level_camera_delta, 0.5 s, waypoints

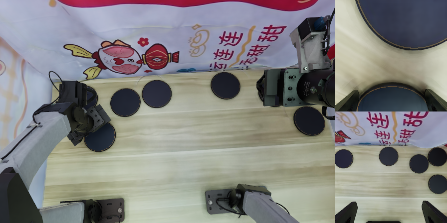R 246 395 177, -5 89 46, 100 1 8, 92. L -265 691 145, -8 99 9, 79 1 61, 92. Camera 704, 0 96 28, 100 0 0

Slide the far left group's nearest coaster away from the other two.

R500500500 L526491470502497497500
